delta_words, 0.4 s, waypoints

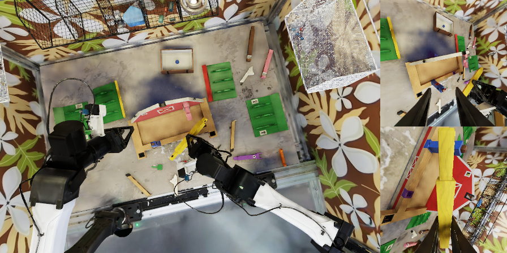R 2 664 13, -53 61 59, -56 -78 30, 18. L -206 599 37, 44 75 49, 85 -53 5, 45. Camera 867, 0 100 8, 100 0 0

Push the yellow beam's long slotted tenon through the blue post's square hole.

R left 12 up 35 away 34 tipaway 11 cw 3 tipleft 13 close 18 L right 51 up 7 away 3 tipaway 4 cw 21 tipleft 8 open 1
